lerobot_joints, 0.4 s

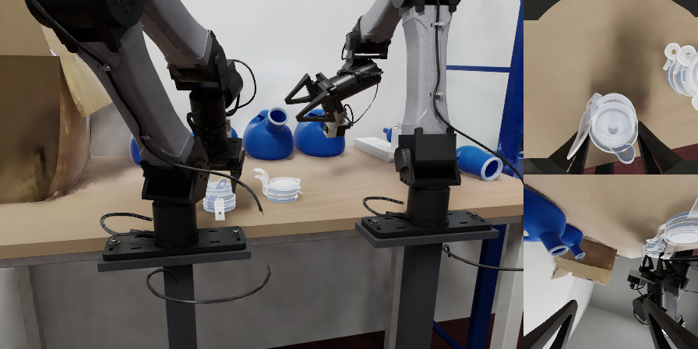R joints -4 100 72 -58 -64 74, 329 -65 175, 8 90 -42, -95 -5 -30, 90. L joints -28 53 25 -39 -5 -12, 183 127 49, 37 -8 -92, -25 -97 -1, 62. Camera -577 173 276, 95 -17 -26, -17 -98 0
{"right_j1.pos": -3.9, "right_j2.pos": 99.9, "right_j3.pos": 71.7, "right_j4.pos": -58.2, "right_j5.pos": -64.3, "right_j6.pos": 74.0, "right_grip.pos": 97, "left_j1.pos": -28.4, "left_j2.pos": 53.2, "left_j3.pos": 25.0, "left_j4.pos": -39.3, "left_j5.pos": -5.3, "left_j6.pos": -12.5, "left_grip.pos": 67}

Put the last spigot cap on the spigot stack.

{"right_j1.pos": -3.9, "right_j2.pos": 99.9, "right_j3.pos": 71.7, "right_j4.pos": -58.2, "right_j5.pos": -64.3, "right_j6.pos": 74.0, "right_grip.pos": 97, "left_j1.pos": -27.7, "left_j2.pos": 53.2, "left_j3.pos": 24.9, "left_j4.pos": -36.8, "left_j5.pos": -4.5, "left_j6.pos": -11.7, "left_grip.pos": 54}
